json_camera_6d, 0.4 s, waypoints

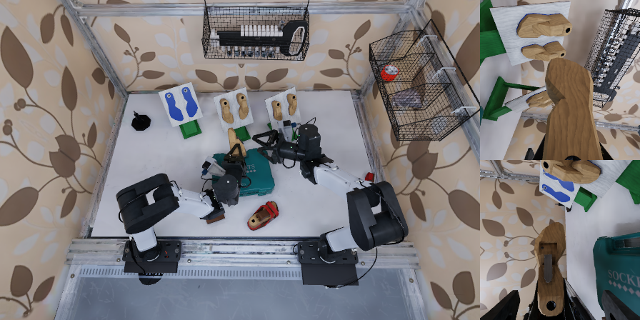R 64 -55 870, -88 -22 41, 28 47 84, 77. L -6 -37 866, 15 -88 46, -20 -48 -85, 34. Camera 947, -2 -47 -88
{"right": {"position": [0.064, -0.055, 0.870], "rotation": [0.376, -0.856, 0.354, 0.276, 0.468, 0.840], "gripper": 0.077}, "left": {"position": [-0.006, -0.037, 0.866], "rotation": [-0.968, -0.035, 0.247, -0.200, -0.480, -0.854], "gripper": 0.034}}

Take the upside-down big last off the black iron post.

{"right": {"position": [0.063, -0.057, 0.868], "rotation": [0.375, -0.861, 0.343, 0.272, 0.456, 0.847], "gripper": 0.078}, "left": {"position": [0.008, -0.027, 0.867], "rotation": [-0.951, -0.002, 0.309, -0.270, -0.480, -0.835], "gripper": 0.000}}
